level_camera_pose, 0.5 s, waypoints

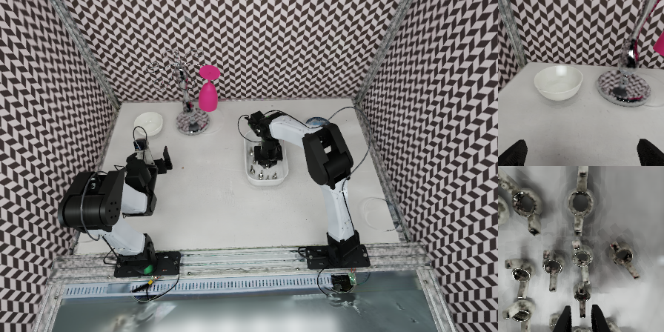R 79 861 541, 0 100 0, 100 0 5, 19. L -341 769 543, -10 19 98, 99 -3 11, 91. Camera 891, 1 85 53, 100 -1 0
R520715385500600500600500505019 L415692386490519598599497511091

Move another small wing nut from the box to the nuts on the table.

R520716385500600499600500506000
